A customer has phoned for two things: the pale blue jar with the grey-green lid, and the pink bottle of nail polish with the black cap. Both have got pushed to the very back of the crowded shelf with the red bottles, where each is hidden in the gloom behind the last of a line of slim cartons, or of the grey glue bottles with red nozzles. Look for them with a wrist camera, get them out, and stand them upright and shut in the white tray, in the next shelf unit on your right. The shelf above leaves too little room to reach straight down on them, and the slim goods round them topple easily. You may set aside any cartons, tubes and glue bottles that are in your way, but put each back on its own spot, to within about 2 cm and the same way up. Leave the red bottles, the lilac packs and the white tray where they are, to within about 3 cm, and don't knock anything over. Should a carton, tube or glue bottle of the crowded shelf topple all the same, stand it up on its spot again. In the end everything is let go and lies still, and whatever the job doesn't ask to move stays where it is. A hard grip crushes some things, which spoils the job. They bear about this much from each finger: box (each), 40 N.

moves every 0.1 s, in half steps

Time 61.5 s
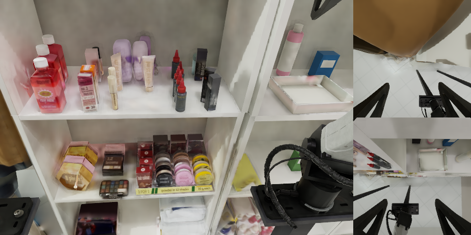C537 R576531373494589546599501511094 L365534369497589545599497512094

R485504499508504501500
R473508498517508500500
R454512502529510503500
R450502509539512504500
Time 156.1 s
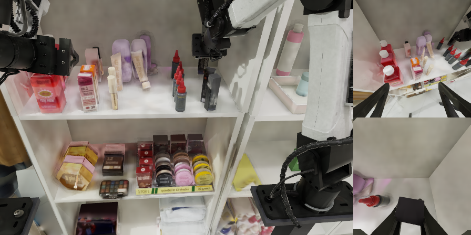C537 R525583447494561579600499508030 L436561376515545588599501483094

R475520514495492507500
R476522508495492507500
R477526504493492506500
R478532502493492506500
R479536498492490505500
R481542495490490505500
R482544495490492505500
R482542495490492505500
R482542495490492505500
R482542495490492505500
R482542495490492505500
R482542495490492505500
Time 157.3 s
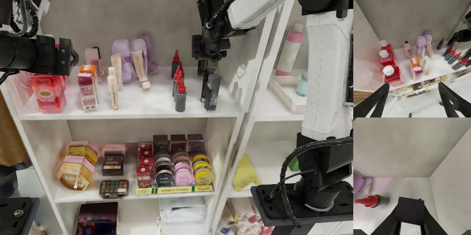C537 R524586447494563578600499509030 L436561376515545588599501483094

R484534496492492503500
R488518498496494505500
R491502501
R496500500499498502533
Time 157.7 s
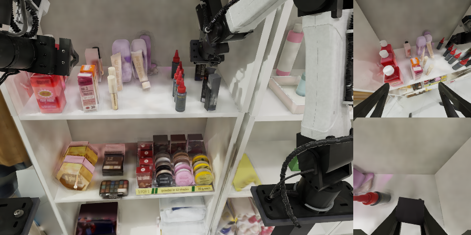C537 R523589446490565576599501512037 L436561376515545588599501483094

R499500502500500500533
R502500501500502500518
hold
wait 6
R502474477503502499500
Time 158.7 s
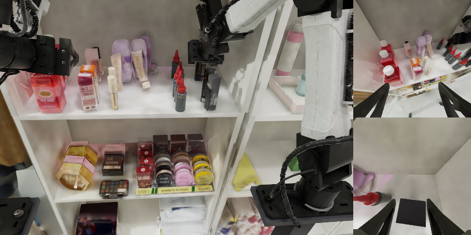C537 R522589446490565576599502512061 L436561376515545588599501483094

R503446452504506500500
R505418448516508502500
R503382458532512506500
R494378472539512509500
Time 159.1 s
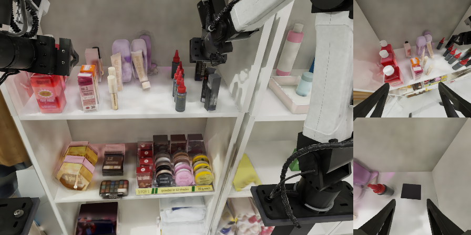C537 R523583440491561579600503509061 L436561376515545588599501483094

R491394479542512508500
R477436483535508498500
R463464484530506490500
R442464489525498484500
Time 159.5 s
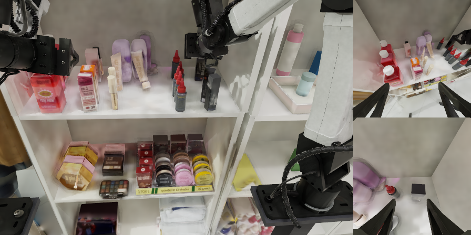C537 R519577437492551585600502508061 L436561376515545588599501483094

R428464492521494480500
R423472494516492476500
R419472493512488475495
R417472487509484476495
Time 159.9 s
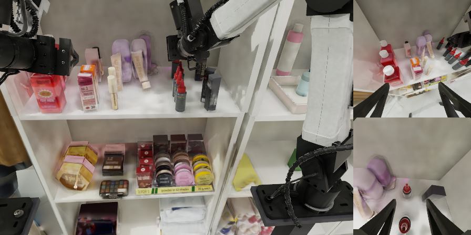C537 R505576434489546588598493516059 L436561376515545588599501483094

R417480481504482474493
R442490484500488477500
R444502479496484477500
R445510475491482479500
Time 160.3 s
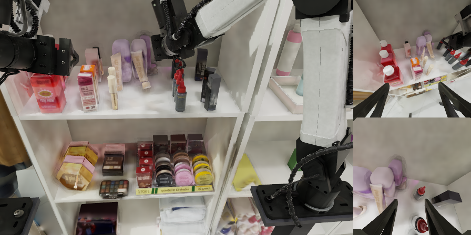C537 R494575432484546587596487524053 L436561376515545588599501483094

R438510472490480481500
R447506476491482486500
R452508475489484489500
R457510477488486493500
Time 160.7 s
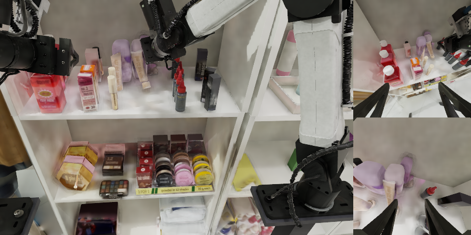C537 R487576430481549585594484530053 L436561376515545588599501483094

R455510478487486495500
R465508480489488496500
R471512480488490498500
R477514483488492498500
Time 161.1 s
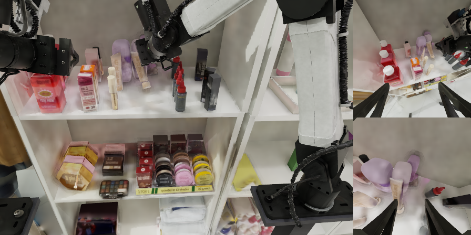C537 R483579429478553582592485535053 L436561376515545588599501483094

R476516484488492498500
R478510485490492498500
R480510486490492498500
R478510485490490498500
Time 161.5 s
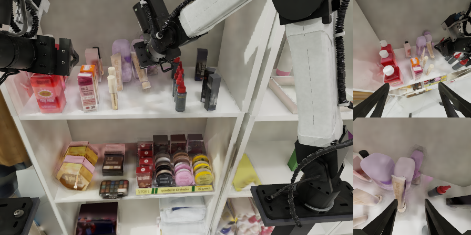C537 R482581428476556580592486537053 L436561376515545588599501483094

R478512485491490496500
R482508487493492497500
R483504487494494498500
R485498488496494499500
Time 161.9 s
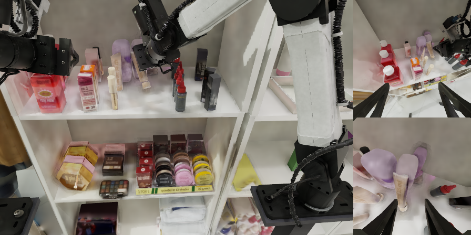C537 R481583427475558578591487539053 L436561376515545588599501483094

R485496488496494499500
R485496488496494499500
R487496489497496497500
R488494491
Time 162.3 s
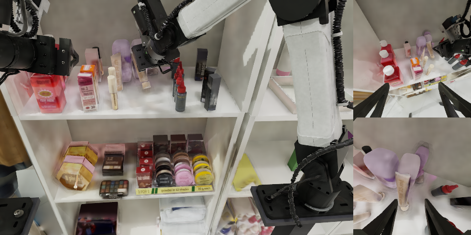C537 R480583427474558577591487540053 L436561376515545588599501483094

R491496495
hold
R503502499
hold
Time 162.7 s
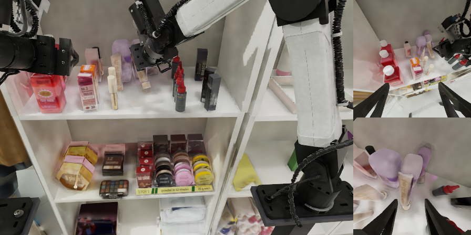C537 R479583426474559576590486541053 L436561376515545588599501483094

hold
hold
hold
R482510495494496504500
R464522488488492508500
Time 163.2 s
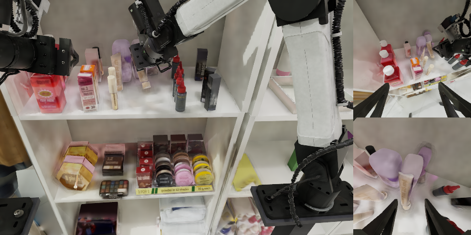C537 R478583426473560576590487542053 L436561376515545588599501483094

R473534504489494513500
R490542522491496512500
R501542526495498509500
R501532530499500508500
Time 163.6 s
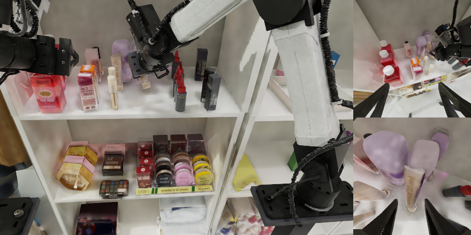C537 R476591426470565570589491546053 L436561376515545588599501483094

R495516530505502510500
R487508529506500511500
R486506527507500509500
R488506525505500508500
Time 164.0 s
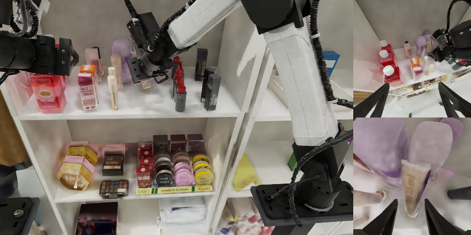C537 R475596427470566569588492546053 L436561376515545588599501483094

R494504521506502507500
R497500518506502507500
R497494518506502507500
R497490518506502507500
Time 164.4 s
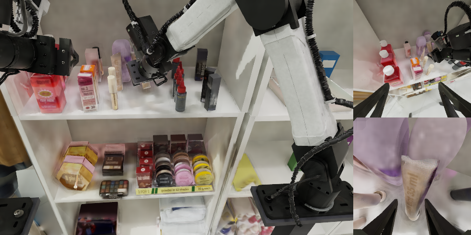C537 R475598428470566569588492546053 L436561376515545588599501483094

R499490519506502507500
R500490517506502507500
R500490517506502507495
R501492515506502507495
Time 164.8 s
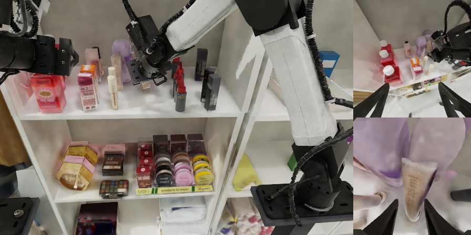C537 R474597428470566569588492546051 L436561376515545588599501483094

R501492515506502507491
R502494511505502504491
R502500505501500503491
R501504498500500500491
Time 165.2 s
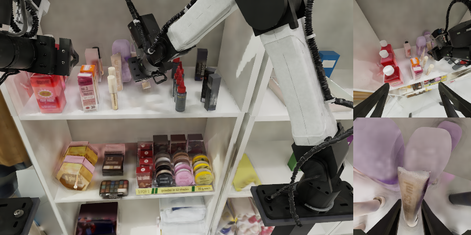C537 R474596430469563571589494545039 L436561376515545588599501483094

R501506496498500499491
R501506496499500497491
R502506494499500497491
R501506496498500499491
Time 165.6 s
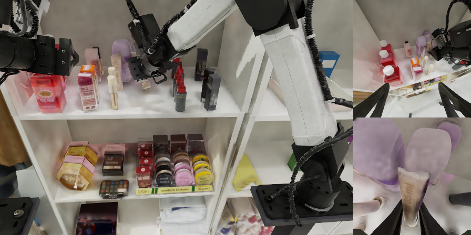C537 R474596431468562572589494545030 L436561376515545588599501483094

R501506496498500499495
R501506496498500499495
R508492490503502499495
R514478486506506500506
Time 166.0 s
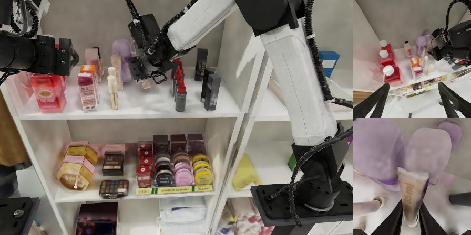C537 R474596431468562572589494545029 L436561376515545588599501483094

R513476482509508504500
R512474479511510504500
R513474477513512505500
R512472479515512506500
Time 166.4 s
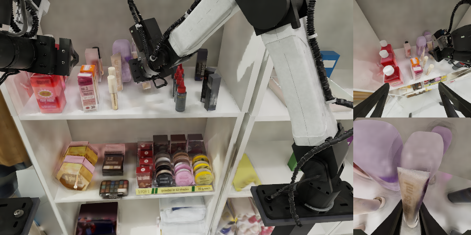C537 R475595429469557576591494542029 L436561376515545588599501483094

R514470480517514506500
R513468482519514507500
R516486480519516505500
R519502479518516505500
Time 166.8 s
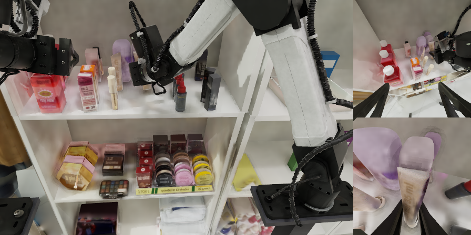C537 R476595428470549582593494537029 L436561376515545588599501483094

R517504483512514502500
R519510484513514501500
R520516482515516499500
R522516481523518502500
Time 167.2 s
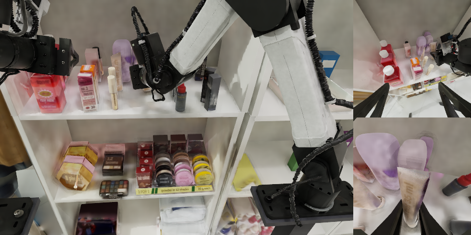C537 R477594426473541587595495532029 L436561376515545588599501483094

R523514479527520502500
R520506482530522505500
R515496484531522508500
R516496485531522510500
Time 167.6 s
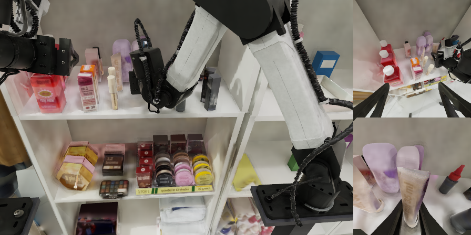C537 R478594424479525595597498523029 L436561376515545588599501483094

R518492486532524510500
R521490489528520511500
R523488492524518509500
R519490495516512504500
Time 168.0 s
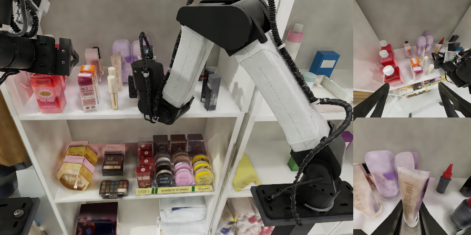C537 R479593423484512598599502516029 L436561376515545588599501483094

R517490494510510502500
R513490494505508498500
R511490494504506500500
R508492495503506499500
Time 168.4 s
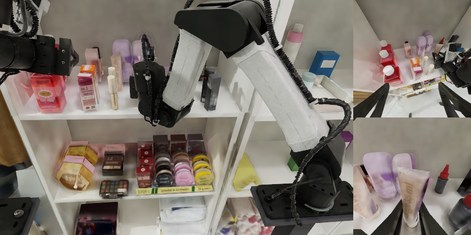C537 R480593423486508599599502514029 L436561376515545588599501483094

R507492494503506499500
R504494495
R502494494
R501496496
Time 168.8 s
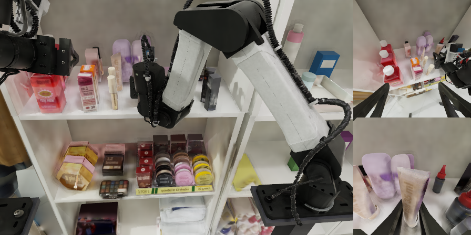C537 R481593423488508599599501512029 L436561376515545588599501483094

R501496498
R500496500
R497494501
R497496501
R497496501
R497494501
R497496501
R497496501
R497496501
R496498499503498499500
R493502495505500498500
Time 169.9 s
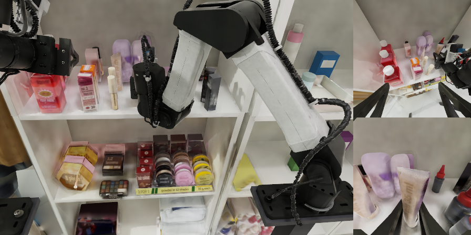C537 R481592423489507599599501511029 L436561376515545588599501483094

R495504496508500497500
R495510496508500495500
R500512500507500494500
R502508501506500496500
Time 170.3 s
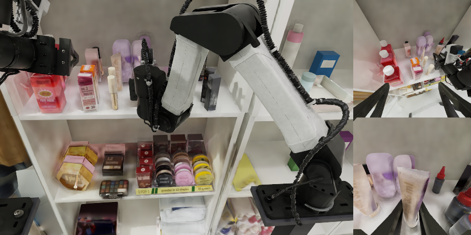C537 R481592422488504599599498512029 L436561376515545588599501483094

R499502502504500500532
R499504502504500500532
R501510503501500498518
R501514503
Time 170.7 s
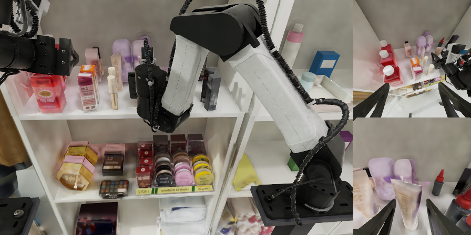C537 R481590422488501599599499512060 L436561376515545588599501483094

R499518502
R499518502
R499514502
R499504504
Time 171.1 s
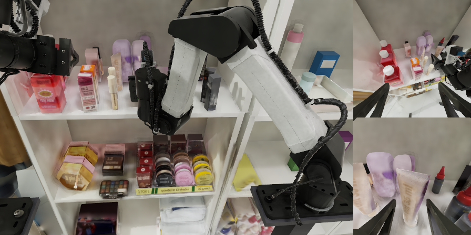C537 R481593422488503599599498512061 L436561376515545588599501483094

R499498504
R499496504
hold
hold
hold
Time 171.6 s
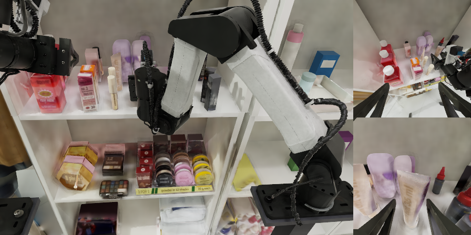C537 R481593422488502599599498512061 L436561376515545588599501483094

R509490476500502506500 L503500520505494498467
R517480449501504515500 L508500541511488494467
R521488433495506509500 L515486566519484490484
R518484425490506505500 L520474581524480488500
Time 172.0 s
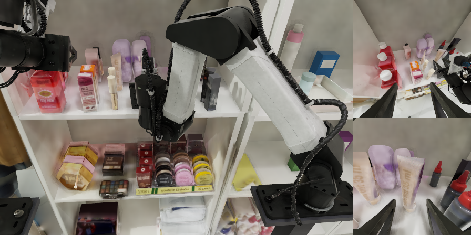C537 R482596415488506599599496512061 L438563382512543589599501486062

R513472439490506505500 L519458580529478485500
R517460444487504501500 L520456583529480485500
R521462444484502498500 L521456590530480488500
R523468445482500495500 L522460588526482488500
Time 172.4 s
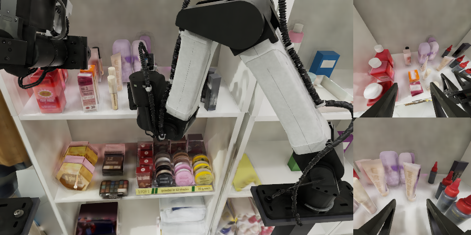C537 R482590407487510599599498513061 L442566393506540592600500493062

R522466448481496495500 L517468590523486492500
R524470454479494494500 L510472592519488495500
R529472453478490491500 L507478599514492497500
R521484463481490493500 L500478577513492499500
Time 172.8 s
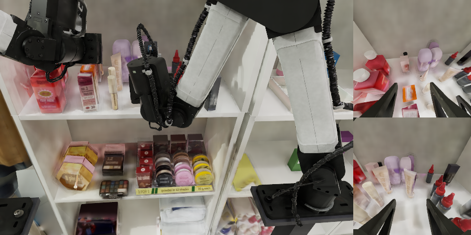C537 R484584402486516598599499515061 L445568404503537593600500496062

R534488466479490492500 L493486574510494497500
R549490467476490491500 L490496577505496498500
R559486469476492491500 L486502580501498498500
R570478469473490492500 L482518575494500500500
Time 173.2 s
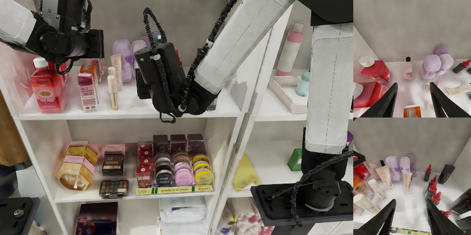C537 R488579398481524595598498520061 L442570415499538593600499502062

R581488467469488490500 L480530563485502501500
R581506469469490486500 L483532551484504502500
R584514466469488486500 L485532539481504504500
R588522461466486483500 L487530529480504503500
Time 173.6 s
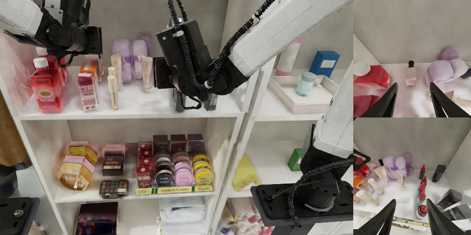C537 R498572395477533592597500524061 L439572424498542591600498503062

R592526460467486481500 L487526527481504504500
R592516462469488486500 L490526522481504504500
R592514460471488487500 L493530512481502504500
R582522461473488487500 L499532508483504504500
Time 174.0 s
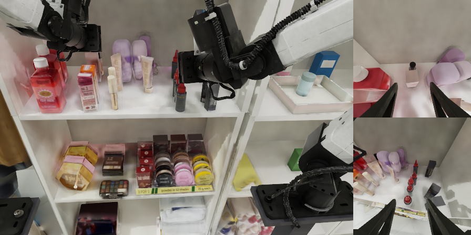C537 R512569392475544586596501528061 L437573428498547588600498503062

R581520462476488489500 L499528504487502506500
R577522461476488489500 L499522504490502505500
R576514463478488490500 L496518505492502503500
R567502466481488493500 L498514506492502503500
